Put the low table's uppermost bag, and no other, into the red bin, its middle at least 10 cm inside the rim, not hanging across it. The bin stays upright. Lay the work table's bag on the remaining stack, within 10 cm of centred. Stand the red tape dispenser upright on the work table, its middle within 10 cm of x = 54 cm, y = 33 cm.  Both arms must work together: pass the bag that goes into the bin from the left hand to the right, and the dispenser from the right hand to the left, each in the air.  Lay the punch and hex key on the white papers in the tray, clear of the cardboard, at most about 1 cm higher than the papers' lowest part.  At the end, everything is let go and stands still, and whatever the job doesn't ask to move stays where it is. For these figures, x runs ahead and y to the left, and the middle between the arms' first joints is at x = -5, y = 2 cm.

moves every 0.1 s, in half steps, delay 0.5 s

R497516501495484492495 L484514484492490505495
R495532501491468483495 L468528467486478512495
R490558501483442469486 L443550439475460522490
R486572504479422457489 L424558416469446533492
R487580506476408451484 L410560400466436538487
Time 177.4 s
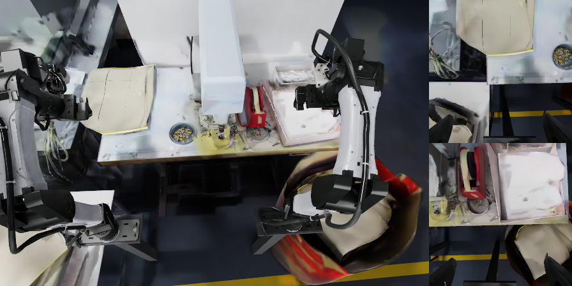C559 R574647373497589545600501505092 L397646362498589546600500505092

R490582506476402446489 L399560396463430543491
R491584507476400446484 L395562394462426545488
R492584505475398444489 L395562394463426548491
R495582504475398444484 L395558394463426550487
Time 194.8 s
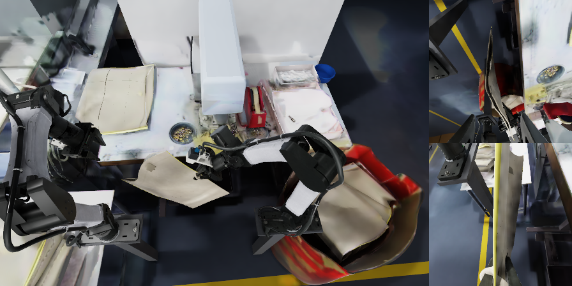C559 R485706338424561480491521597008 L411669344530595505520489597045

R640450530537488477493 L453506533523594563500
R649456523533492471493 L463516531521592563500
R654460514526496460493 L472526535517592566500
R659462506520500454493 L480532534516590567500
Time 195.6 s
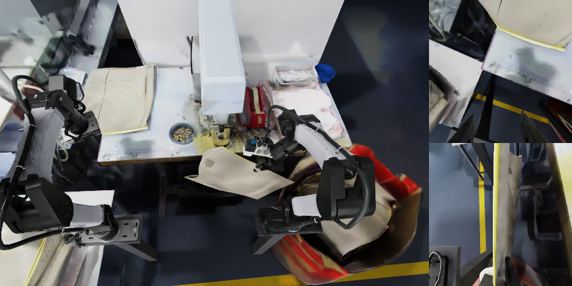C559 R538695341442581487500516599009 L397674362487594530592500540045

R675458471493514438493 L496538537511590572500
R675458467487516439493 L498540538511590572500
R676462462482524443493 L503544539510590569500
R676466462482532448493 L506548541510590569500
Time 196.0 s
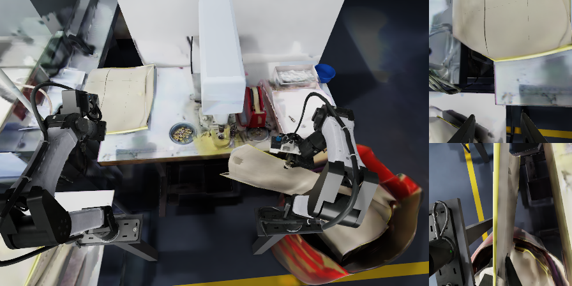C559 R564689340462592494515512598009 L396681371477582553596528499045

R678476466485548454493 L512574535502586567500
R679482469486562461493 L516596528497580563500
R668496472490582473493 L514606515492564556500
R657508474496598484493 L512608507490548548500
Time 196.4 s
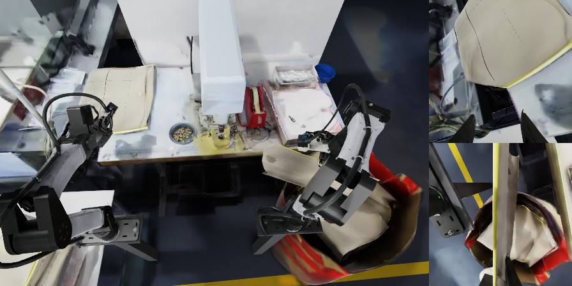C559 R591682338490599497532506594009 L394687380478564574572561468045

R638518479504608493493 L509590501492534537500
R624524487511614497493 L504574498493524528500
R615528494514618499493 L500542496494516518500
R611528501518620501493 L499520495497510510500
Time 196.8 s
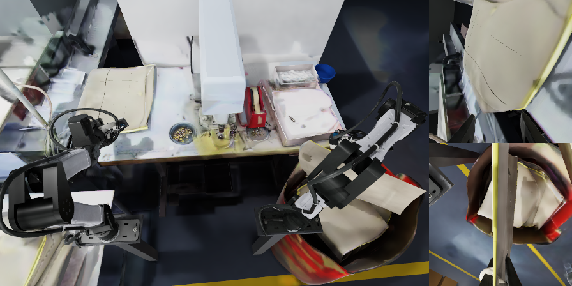C559 R619680335508599492558501581009 L394698388491553584532582452045

R596530506521618508493 L498504496500504504500
R583530512525618513493 L498502496
R551526521529612522493 L498504496
R529522529533610527493 L497504498
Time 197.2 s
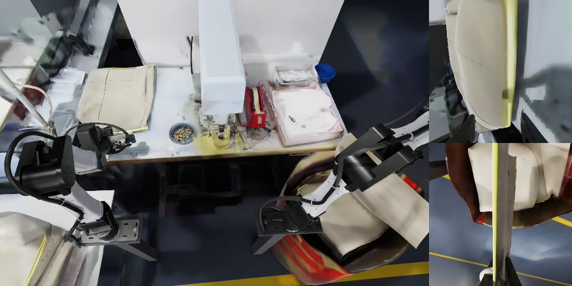C559 R642684332505599489592500539009 L395712389496554584507584446045

R510520538539606532493 L497502498
R504516544542604534493 L498502499
R502516548543602537493
R499520548545600538493
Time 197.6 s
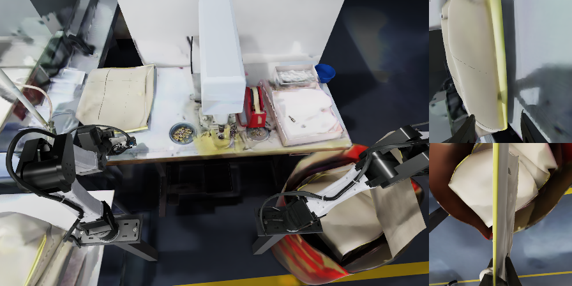C559 R659691332497600498598503481008 L396713389496555584503584445045

R493530547548596545493
R487528546551594547493
R487528546561580543493
R484524546571568537493
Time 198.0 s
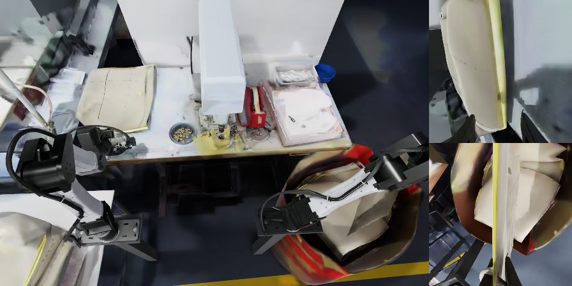C559 R661694336488597520574522437008 L395713388496555584503584445045

R483522544582550530493
R482522543588536524493
R481550533584526519493
R477586523577520520493
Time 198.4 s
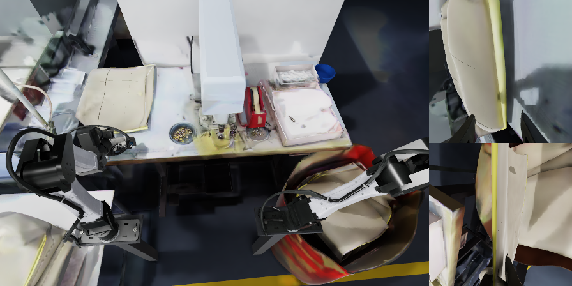C559 R663704342488588547532548418008 L395713388496555584503584445045

R466616482557514525493
R458620445543510530493
R477598410530506516493
R494582392523500497493
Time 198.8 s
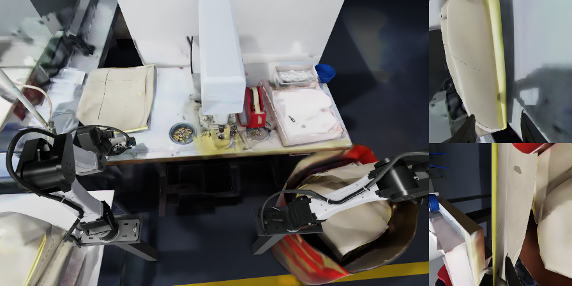C559 R664715346500564577509576436008 L395713388496555584503584445045

R512576393515496479493
R518582399510494467493
R513590415505492468493
R505598424498492471493
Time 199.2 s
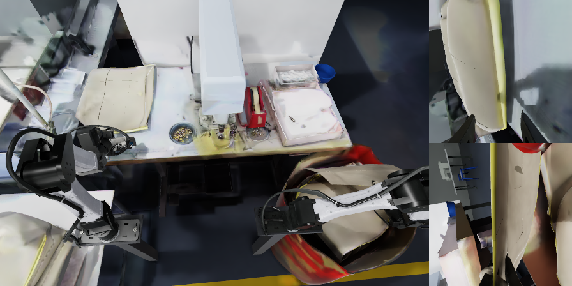C559 R660736341503544590491590457008 L395713388496555584503584445045

R502600441495490476493
R499598455494490483493
R495584469494490487493
R490570478493492491493
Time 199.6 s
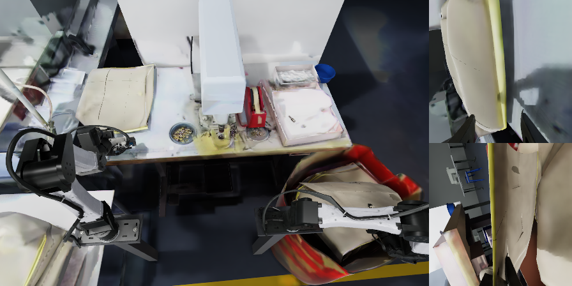C559 R660751323503538593485592463008 L395713388496555584503584445045

R490542485494494494493
R491526492495494497493
R490518494495494497493
R490518494495494497493
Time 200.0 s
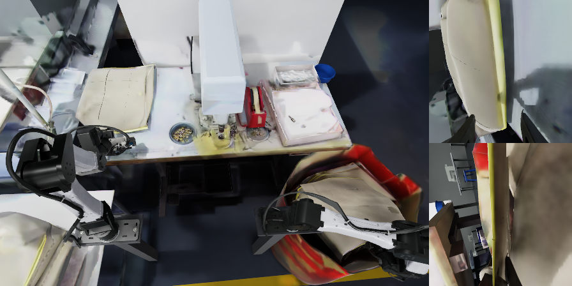C559 R661767313504538592493592462008 L395713388496555584503584445045

R488518493495494497493
R487518495495494497493
R487518495494494499493
R490514497496496500493
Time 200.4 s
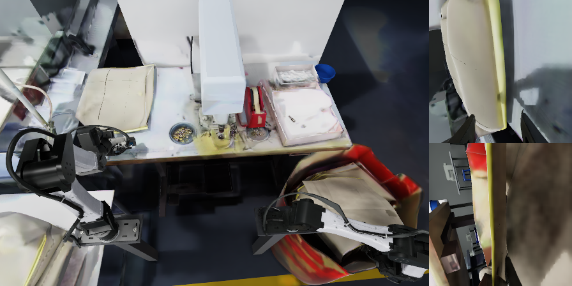C559 R661771312504538592495592462008 L395713388496555584503584445045

R492512498
R494508499
R498504499
hold
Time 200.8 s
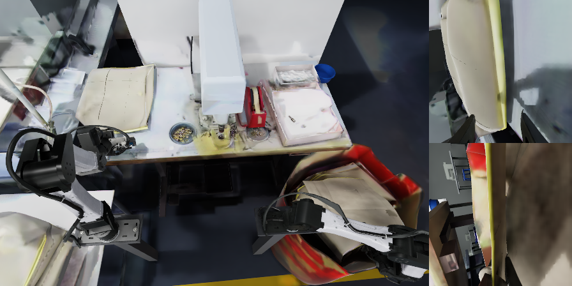C559 R661772312504538592496592462008 L395713388496555584503584445045

hold
R502496501
R502496501
hold
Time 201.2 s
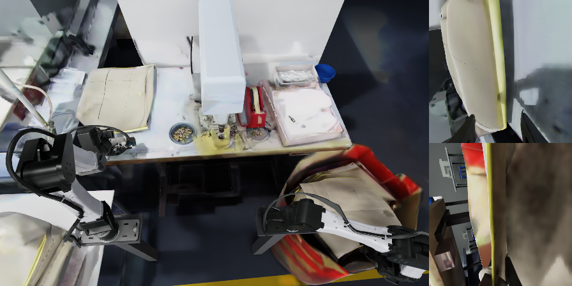C559 R660774311502540591497591460009 L395713388496555584503584445045

R502498501500500500528 L497510512
R500498500500500500528 L497520524
R502496501502502501518 L495520539
R505494503 L496510551
R505492503 L499510546
R505492503 L499510541
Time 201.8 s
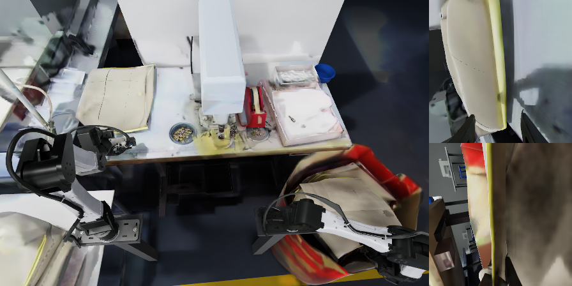C559 R659774311502541591497591459013 L395713388496555583503584445045

R505492503 L501510526
R505494503 L504510514
R503494502 L505510508
R503496502 L506510506
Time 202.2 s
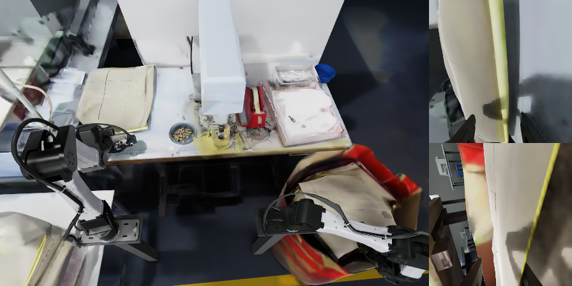C559 R659775311500542591497591458035 L394716394496553584504585447045

L506510506
L506510506
L505510503
L504508500
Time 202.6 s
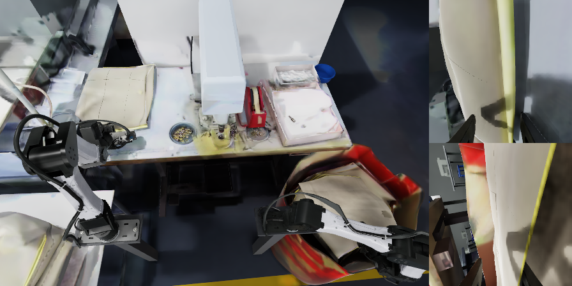C559 R659774311501541591497591459035 L393716397496553585504585447045

L503508499
L503508499
L504508498
L504508498
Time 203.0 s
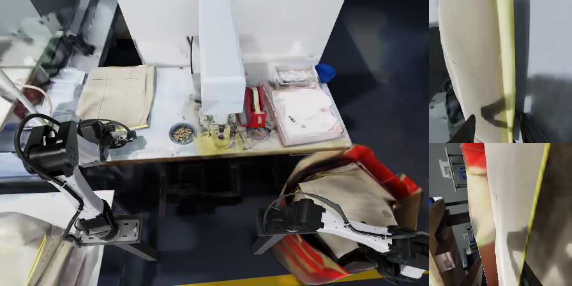C559 R660774311502540591496591460035 L393716398495553585504585447045

L504508498
L504508498
L504508498
L504508498
L504508498
L504508498497502501460
L504508498497502501460
L503496502502502501477
L503492502503502502491
L503492502503502502491
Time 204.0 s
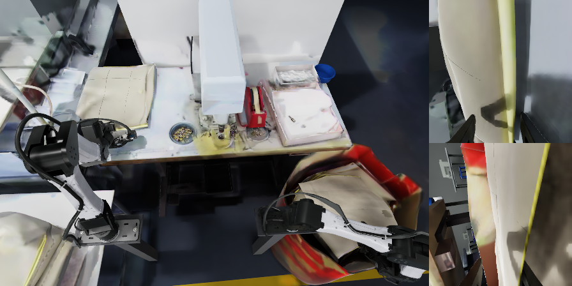C559 R660774311502540591496591460035 L393716399495553585504585447045

L502492501502502501491
L503470495500502500491
L502448489496502500491
L502410485493502500491
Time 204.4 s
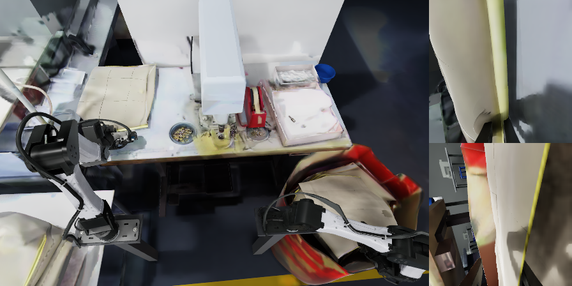C559 R660774311502540591496591460035 L393718398495556583504583444010

L498378492496502502491
L495356504507502504491
L493350512510502506491
L493376512510502506491
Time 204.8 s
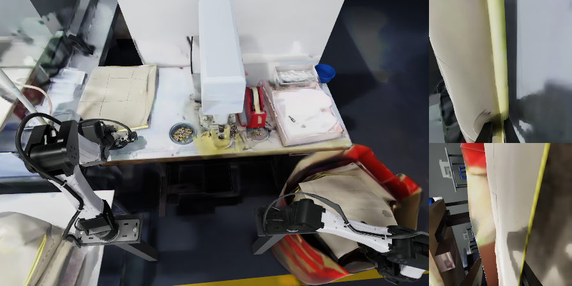C559 R660774311502540591496591460035 L394718396495558581505581442010

L492394514513502505491
L491420515515502506491
L491438515515500506491
L490446517516500505491
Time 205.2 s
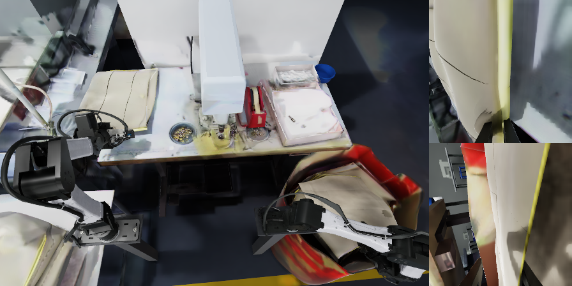C559 R660774311502540591496591460035 L395708390497569572507572431010

L491448515514500504491
L491448515514500504491
L490448517514500504491
L491454515513500505491
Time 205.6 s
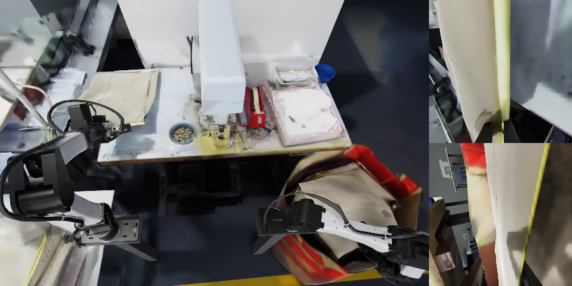C559 R660774311502540591496591460035 L395699389498571571506571430009

L495474509508500502491
L498490503
L497496501
hold
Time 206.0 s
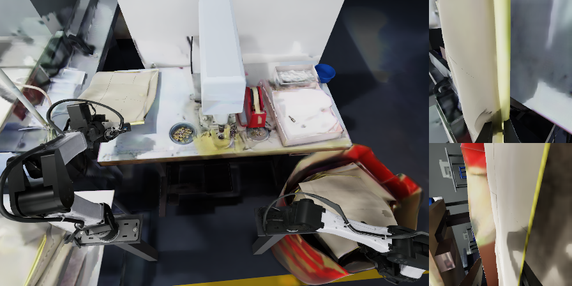C559 R660774311502540591496591460035 L395697390497569572505572431009

hold
hold
R499484474 L502474485498500499491
R498468448 L503450467496500500491
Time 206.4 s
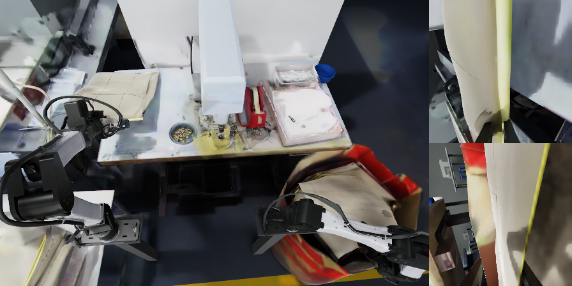C559 R660774311502540591496591460035 L395693392497566575504575434010

R497426435482496494500 L506410443493500500491
R500394430465492484500 L506382431495500501491
R493354461445486486500 L505366424495500501491
R492340486432484490500 L506364422495500501491
R473344510428484499500 L505370421493498500491
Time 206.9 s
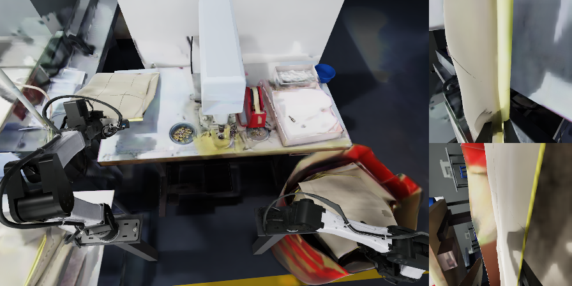C559 R658773310501539592493592461035 L395691390497568573504573432010

R458358524429484507500 L503376420493496500491
R442374531434478505500 L494380415497486501491
R438378531439474501500 L488384410501480503491
R430382540446466496500 L478390403505466503491
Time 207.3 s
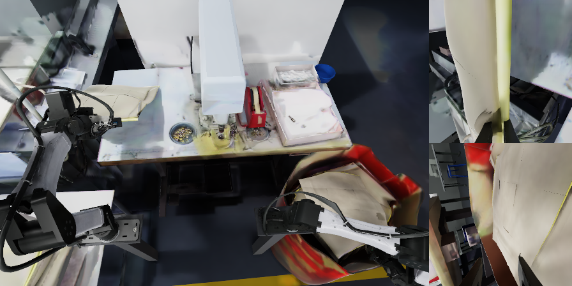C559 R656754302502554584500584446035 L397672376497574568504568426010

R431384543450460491500 L469394400508456502491
R425388548454454487500 L446408396508438502491
R424390550458452484500 L429420393508426502491
R415400554465450481505 L399446400506412506491
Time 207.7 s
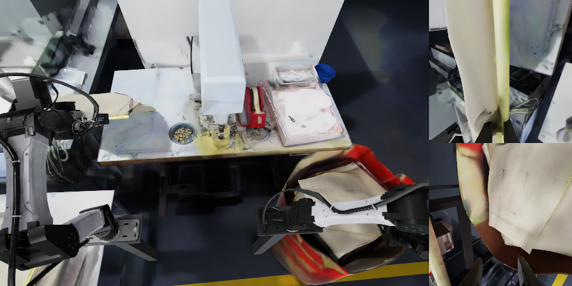C559 R650727308495579561513561422035 L399650359496577564506564423010

R410408558472448477505 L371464403504400509491
R401426565483446474509 L357488404498396508491
R391440570492444474507 L361502406495400504491
R381462576504444474512 L365502413498412503491
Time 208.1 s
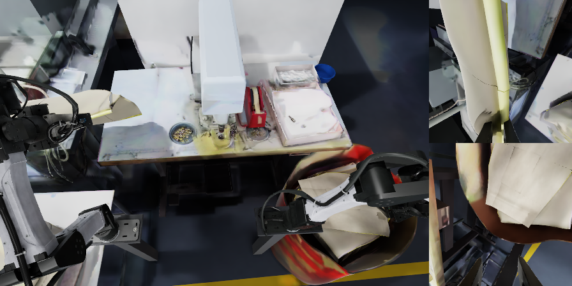C559 R638706319487591539536541416035 L397631341484574566521568429010

R374476579511446474509 L356502413500418507491
R372488580517448475514 L351512410499426506491
R376492584523450477511 L352524408497436505491
R374496583524452479515 L352532408497442505491
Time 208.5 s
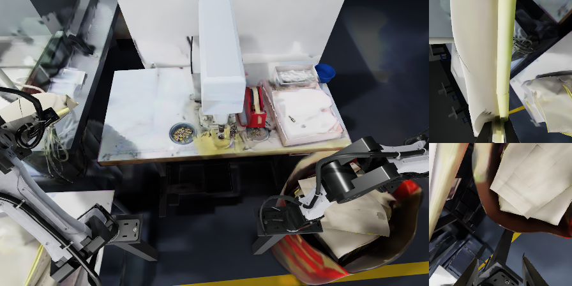C559 R622689332491596525566525429044 L379622324447567552548574453010

R372498582523454481510 L352536405497446505491
R377504583523460481512 L356540401497446505491
R383510584523466481508 L358542398500444504491
R393522590523480485508 L360548391501444505491
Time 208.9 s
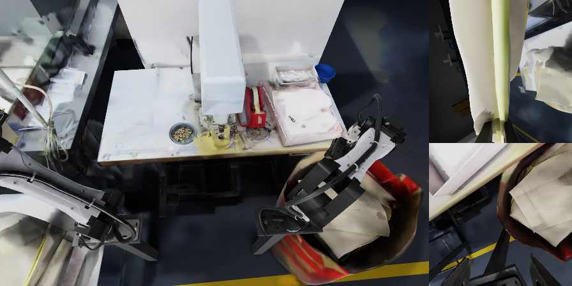C559 R599684347496595532591516462062 L357616309422557525554582482010

R404532596525490489500 L365548387503444506491
R417550602525504494500 L369550383500446507491
R426562602523512497500 L369554383500448507491
R442562594517516499500 L369560380498452508491
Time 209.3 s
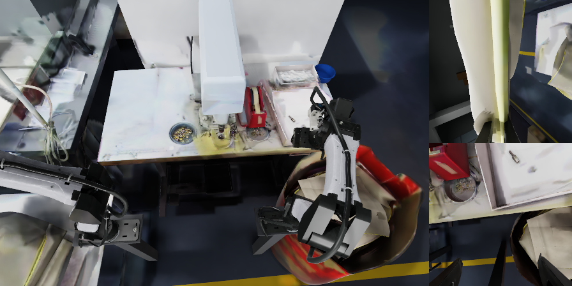C559 R575683364494587548600508499080 L333615295412547502547588496010

R456558586513518498500 L372558378497454510491
R478542568505516499500 L377552378496456511491
R492530553499514497500 L380542378495458513491
R501508538501512498500 L382530377493460517491
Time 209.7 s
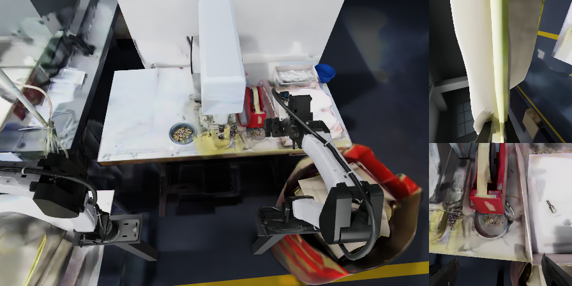C559 R555686383488574566599502516086 L309615279409535479535593506010

R500484532505508499500 L384528378492462518491
R499480525507506500500 L389550381492464518491
R499482521505506499500 L393574386491466515491
R500486519504506500500 L410614398493472508491
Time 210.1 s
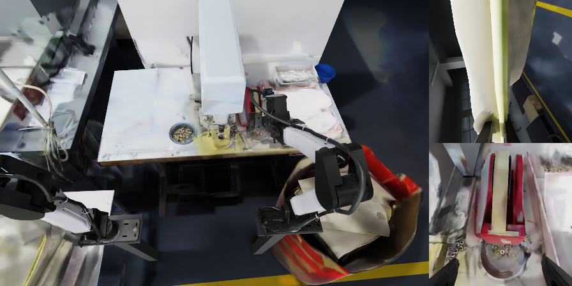C559 R546695396490570571599501513086 L286621262412527460525596508010

R500486519504506500500 L422644408495478501491
R501490514503504499500 L481640461502482492491
R499494509 L532624509510484483491
R500496504 L584586559515486479491
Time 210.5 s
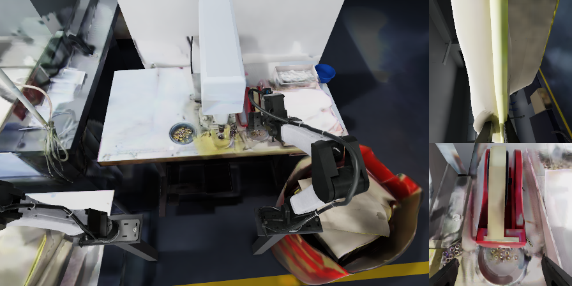C559 R547697398492570571599500511086 L266624245417511446510599506010

L614536593520488482491
L630492614521488489491
L633478613522486494491
L633506602521484492491
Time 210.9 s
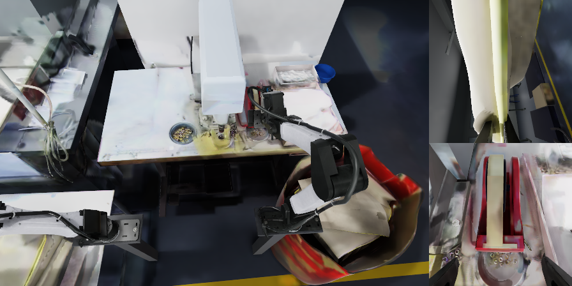C559 R547695400493569572600500509086 L256644234422509438508600505010

L629544593523484485491
L624574589523484481491
L622582588522484483491
L617590585519484488491
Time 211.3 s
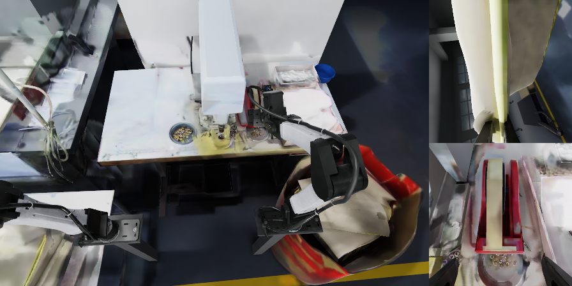C559 R547695401494569572600500508086 L272652249426528439525596513010

L614594579516484493491
L609608571513482494491
L607616566509482493491
L603622561505480496491
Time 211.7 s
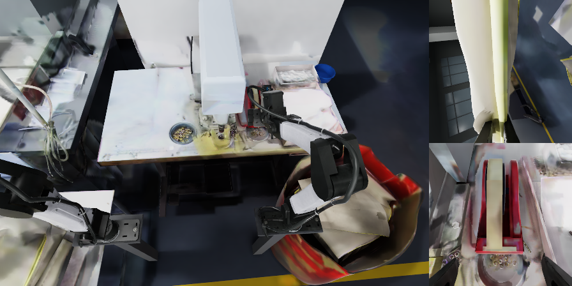C559 R547695401494569572600500508086 L292656268430543442536590523010

L604622557504480498491
L600626550502480501491
L596628543501480503491
L588638536497482505491
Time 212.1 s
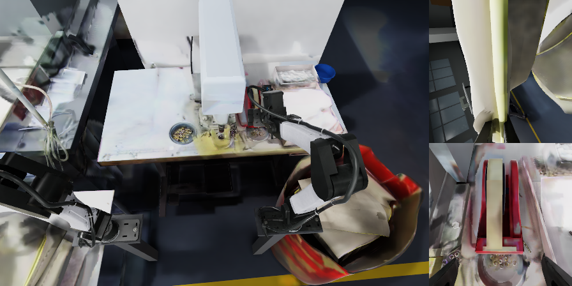C559 R547695401494569572600500508086 L309670285434553447543585531010

L582648530494482503491
L575648519491482504491
L565640508490484508491
L551626493489484510491
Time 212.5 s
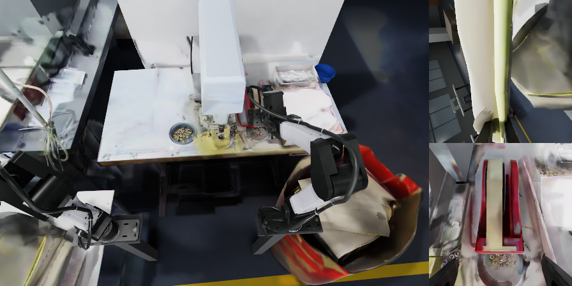C559 R547695401494569572600500508086 L324689299437559450547581536010

L543616482486486508491
L537608473484488507491
L535602468482492508491
L536586463481494505491
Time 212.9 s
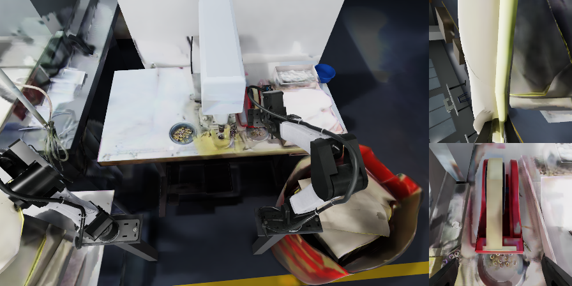C559 R547695401494569572600500508086 L334711310439561450548579538010

L538572460478494501491
L536542459481494500491
L532522461483496501491
L524506468486496504491
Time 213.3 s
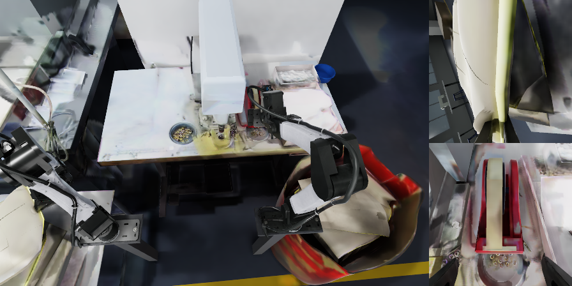C559 R547695401494569572600500508086 L336730314438559448542580541010

L527506467484498500491
L527508467484498500491
L527508467484498500491
L526508469487498499491
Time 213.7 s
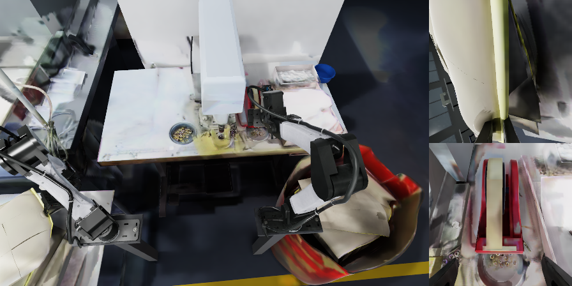C559 R547695401494569572600500508086 L338740313438557446541582540010

L518504478491498499491
L509500489
L502500497
hold
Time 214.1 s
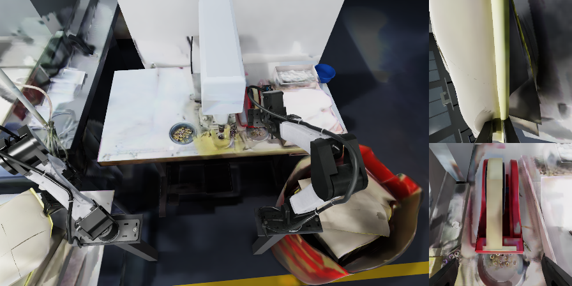C559 R547695401494569572600500508086 L338740312438556445540583539010

hold
hold
hold
R499510521 L500502500499500497536
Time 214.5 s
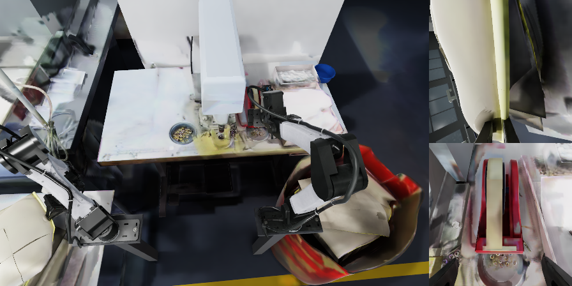C559 R547695401494569572600500508086 L341740309438553442540585536010

R497518540 L500500500501500498536
R498526555 L500500500500500500524
R499524560
R499522560
R504524560
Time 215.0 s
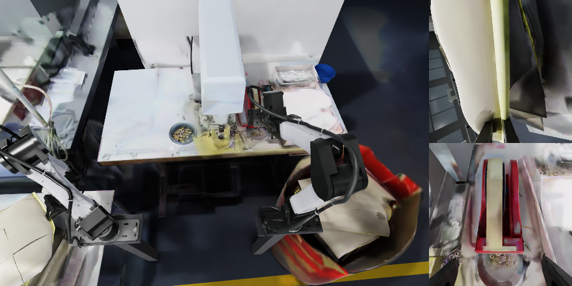C559 R547695401494569572600500508086 L341740309438553442540585535015

R506522552
R507518546
R508508530
R509500517
